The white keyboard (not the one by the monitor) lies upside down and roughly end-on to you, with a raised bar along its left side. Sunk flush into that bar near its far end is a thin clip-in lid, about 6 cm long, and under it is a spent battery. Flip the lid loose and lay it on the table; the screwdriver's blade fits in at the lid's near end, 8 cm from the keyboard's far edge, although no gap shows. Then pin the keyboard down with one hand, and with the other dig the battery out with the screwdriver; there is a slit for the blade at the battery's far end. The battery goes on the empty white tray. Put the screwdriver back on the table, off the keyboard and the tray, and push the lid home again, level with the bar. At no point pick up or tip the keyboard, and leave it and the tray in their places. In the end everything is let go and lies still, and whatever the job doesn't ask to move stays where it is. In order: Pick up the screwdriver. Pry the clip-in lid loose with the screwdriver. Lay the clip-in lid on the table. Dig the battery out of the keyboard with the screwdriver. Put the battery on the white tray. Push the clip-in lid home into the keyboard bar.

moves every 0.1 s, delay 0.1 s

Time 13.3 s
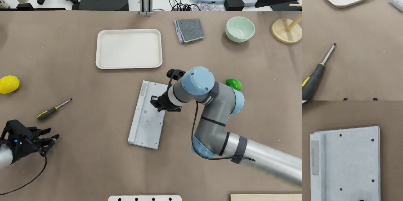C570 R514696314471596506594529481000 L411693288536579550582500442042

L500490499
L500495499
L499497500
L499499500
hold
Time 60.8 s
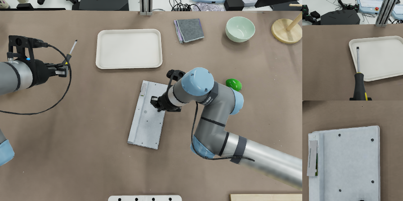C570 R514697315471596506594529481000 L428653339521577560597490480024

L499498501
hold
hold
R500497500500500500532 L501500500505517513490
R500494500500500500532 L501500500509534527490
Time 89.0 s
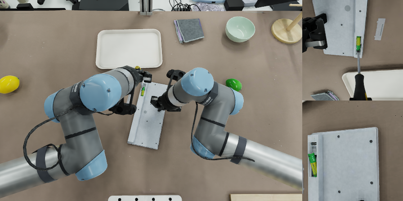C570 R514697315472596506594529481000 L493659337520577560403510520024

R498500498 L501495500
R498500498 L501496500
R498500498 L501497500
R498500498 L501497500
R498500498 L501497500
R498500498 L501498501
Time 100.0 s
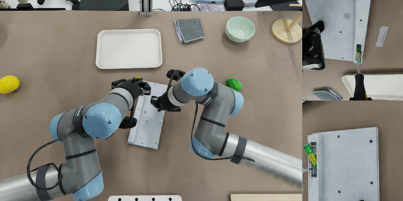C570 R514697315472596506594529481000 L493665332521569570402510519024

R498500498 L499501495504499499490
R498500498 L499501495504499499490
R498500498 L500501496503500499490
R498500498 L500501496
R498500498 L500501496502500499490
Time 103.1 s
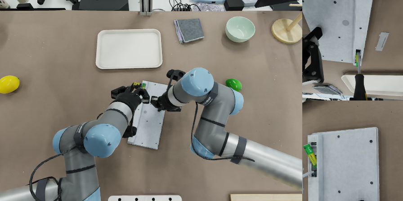C570 R514697315472596506594529481000 L492668328521561576402510519024

R498500498 L502500504
R498500498 L501498504
R498500498 L501497505
R498500498 L501497505
R498500498 L501496505
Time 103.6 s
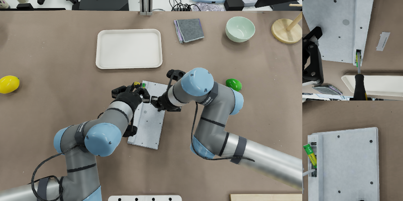C570 R514697315472596506594529481000 L492669328521561576402510519024

R498500498 L501496505
R498500498 L501495505
R498500498 L501495505
R498500498 L501495505
R498500498 L501495505
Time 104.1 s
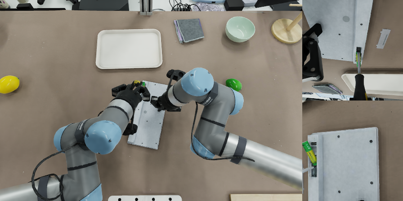C570 R514697315472596506594529481000 L492668330521561576402510519024

R498500498 L501495505
R498500498 L501495504
R498500498 L501496504
R498500498 L500497503
R498500498 L500497503
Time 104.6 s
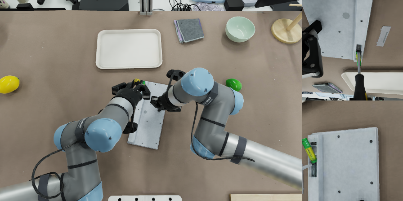C570 R514697315472596506594529481000 L493667331521561576402510519024

R498500498 L500497501
R498500498 L500496500
R498500498 L500492499
R498500498 L500487498
R498500498 L500488498
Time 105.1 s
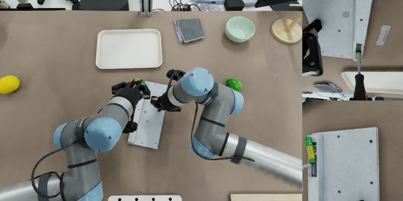C570 R514697315472596506594529481000 L492666331521561576402510519024

R498500498 L500491498
R498500498 L500494499
R498500498 L500496500
R498500498 L500498500
R498500498
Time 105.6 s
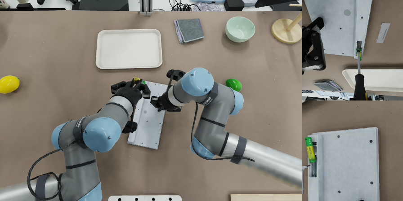C570 R514697315472596506594529481000 L493664330521561576402510519024

R498500498
R498500498
R498500498
R498500498 L493481498
R498500498 L485463496
R498500498 L486463496
R498500498 L488471496
R498500498 L493482498
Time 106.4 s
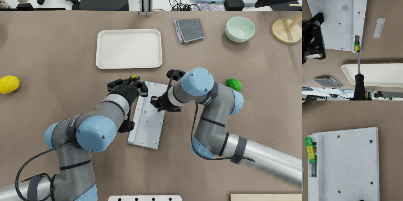C570 R514697315472596506594529481000 L490658330521561576402510519024

R498500498 L496491499
R498500498 L498496499
R498500498 L499498500
R498500498
R498500498
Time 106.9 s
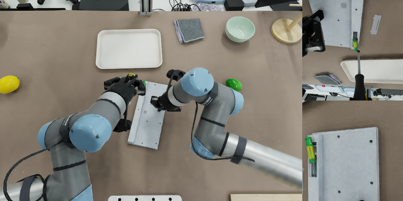C570 R514697315472596506594529481000 L489654329521561576402510519024

R498500498 L493503498
R498500498 L473511493499501501490
R498500498 L443521485498502503490
R498500498 L411528475496503505490
R498500498 L383530465494504507490
R498500498 L403523470495503506490
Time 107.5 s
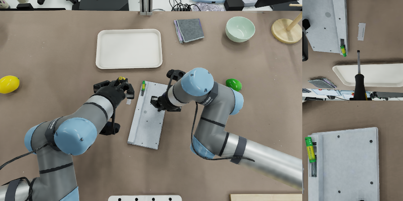C570 R514697315472596506594529481000 L477658326521563575402508520024

R498500498 L392517465494504506490
R498500498 L389509462494504506490
R498500498 L386502459494504507490
R498500498 L394496460494503506490
R498500498 L417493467495503505490
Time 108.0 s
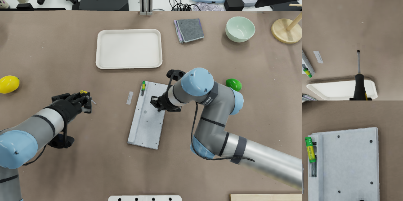C570 R514697315472596506594529481000 L443664315519569570403503524024

R498500498 L445493477497502503490
R498500498 L468495486
R498500498 L484497493
R498500498 L493499497
R498500498 L497500498
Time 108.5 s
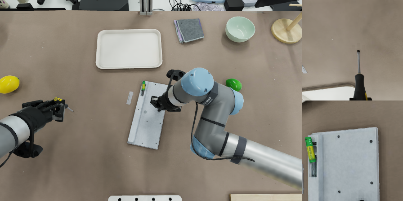C570 R514697315472596506594529481000 L426662309518572567403500525024

R498500498
R498500498
R498500498
R498500498
R498500498
R498500498
R498500498
R498500498
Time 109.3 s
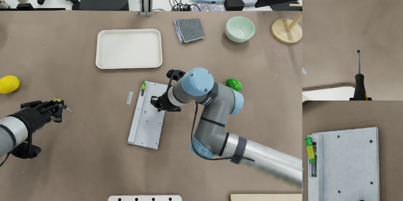C570 R514697315472596506594529481000 L426662308518572567403500526024

R498500498
R498500498
R498497498499499500528 L499500500496483485490
R498494498499499500528 L500500500492467470490
R498491498499499500528 L500500500488452456490
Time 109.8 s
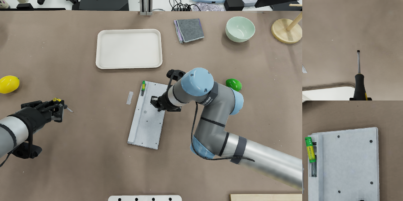C570 R514697315472596506594529481000 L426662308518572567403501525024

R498488499500499500528 L500500500485443447490
R499487500500499500518 L500500500484438442490
R499486501 L500500500484435439490
R499486501 L500499500484434438490
R499487501 L500499500483432436490
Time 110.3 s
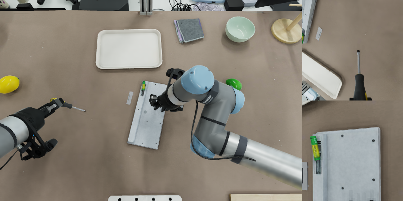C570 R513694314472596506594529482028 L426662308517572567421551465024

R499490501 L500499500487447450490
R499490501 L501499500487448451490
R498491502 L500499500488450453490
R498491502 L500499500489455458490
R497491502 L500499500490458460490
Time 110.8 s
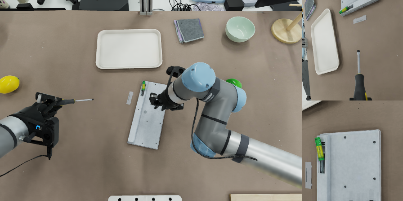C570 R514692315472596506594529482028 L426662308517572567488569429024

R497491503 L501499500490461463490
R496492503 L501499500491463465490
R497493503 L500500500492467468490
R496493503 L500499500492469471490
R497493502 L500499500493472473490
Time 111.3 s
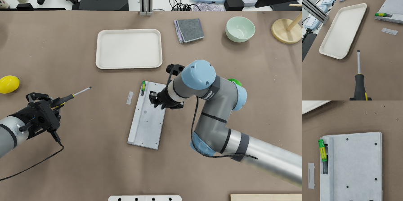C570 R513690316472596505594529482028 L426662308518572567543556429024

R496494502 L500499500494474475490
R497494502 L500499500494475477490
R497494502 L500499500494476478490
R497495502 L500500500495479480490
R497495503 L500500500495479480490
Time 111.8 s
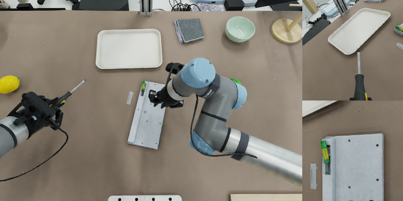C570 R513689316472596505594529482028 L426662308518572567573536442024

R497495503 L501499500495480480490
R496495503 L501499500495479480490
R497495503 L500499499495479480490
R497495502 L500499499495479480490
R497496502 L500499499494479480490
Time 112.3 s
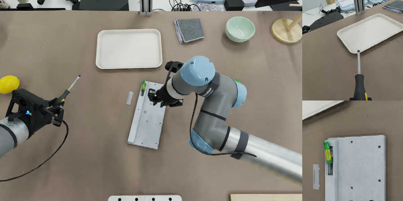C570 R512688317472596506594529482028 L426662309518572567590517459024

R498496502 L500499499495483484490
R498497502 L500499500497488488490
R498497501 L500499500498493493490
R498498501 L500498500499496496490
R499498500
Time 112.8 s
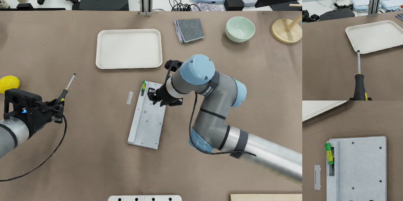C570 R512687318472596506594529482028 L426662308518572567596501473024

R499499500
hold
hold
R496502506500499499500
R487510521500497494500
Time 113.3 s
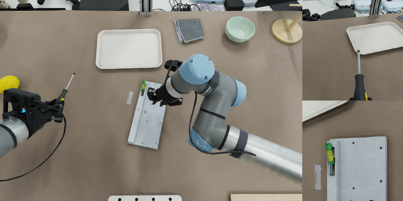C570 R512687318472596505594529482028 L426662308518572567597500475024

R476517540500494487500
R466519557499490480500
R461514566498488476500
R462505564497488476500
R469498551496490480500
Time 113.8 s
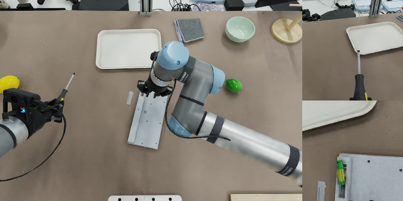C570 R504691330485599503598515489028 L426662308518572567597500475024

R479495534497493486500
R488496520498496491500
R494497510499498495500
R498499505
R500500503
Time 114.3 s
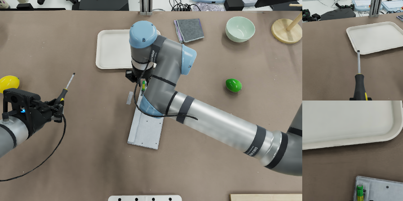C570 R497690340499600500600501496028 L426662308518572567597500474024

hold
hold
hold
hold
hold
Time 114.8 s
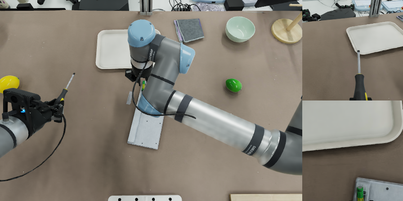C570 R497690341500600500600500496028 L426662308518572567597500475024

hold
R500505499500499501500
R500514499500498501500
R500518499500497500500
R501518498
R500514497
R499509497
R498504497
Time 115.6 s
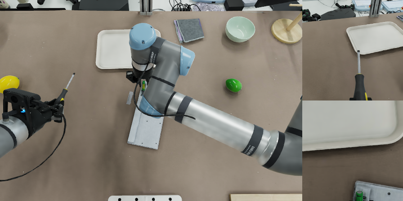C570 R498694341500600500600500498028 L426662308518572567597500475024

R498502497
R499500498
hold
hold
hold
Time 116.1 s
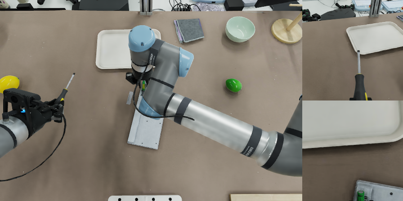C570 R497695340500600500600500499028 L426662308518572567597500475024

hold
hold
hold
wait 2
R501501501
R501501501500500500472
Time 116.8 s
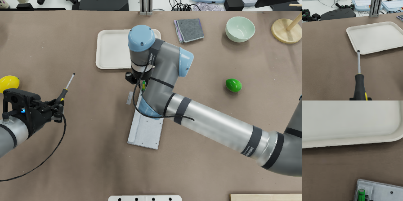C570 R497695340500600500600500499028 L426662308518572567597500475024

R501500501500500500472
R501500501500500500472
hold
R500500501500500500482
R500500500500500500491
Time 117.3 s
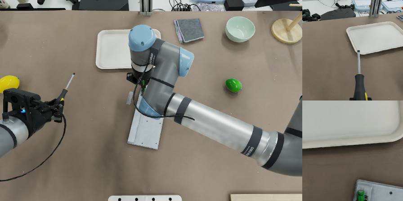C570 R498695340500600500600500498009 L426662308518572567597500475024

R500500500500500500491
R500500500500500500491
R500484503
R501469506
R502458517
R503453528
R502462525
R500472519
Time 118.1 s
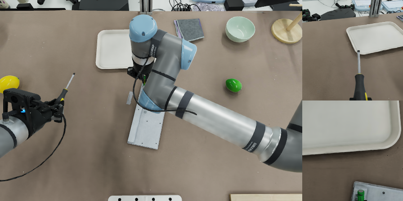C570 R499687344501600500600499498009 L426662308518572567597500475024

R499483511
R498490505
R498494502
R498496501
R498497500
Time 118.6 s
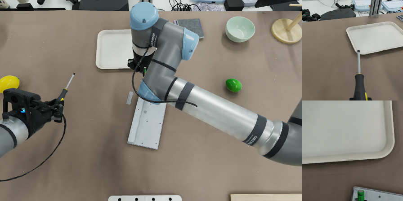C570 R499682348501600500600499498009 L426662308518572567597500475024

R498498500
hold
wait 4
R500505507501498501491
R501514526506493501491
R504525552511487502491
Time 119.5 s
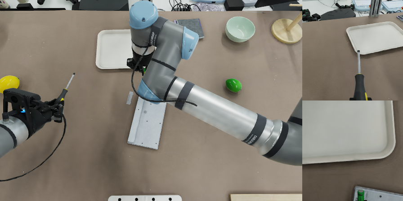C570 R499682348500600500600500499009 L426662308518572567597500475024

R509534576517481503491
R514537590521478503491
R517535589522477502491
R517528574519481501491
R513518551513487501491
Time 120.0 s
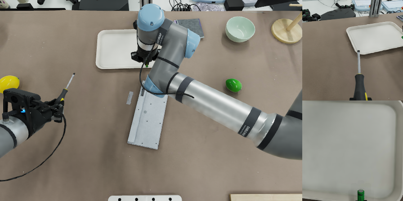C570 R501691369495599516598502518009 L426662308518572567597500475024

R509510531508492500491
R506505517504496500491
R504502508
R502501504
R502501502
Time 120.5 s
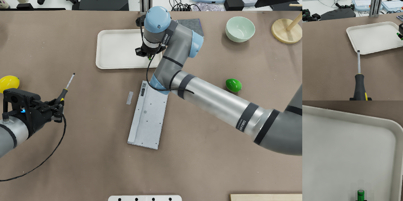C570 R503694379493597525596500526009 L426662308518572567597500475024

R501501502
hold
hold
hold
hold
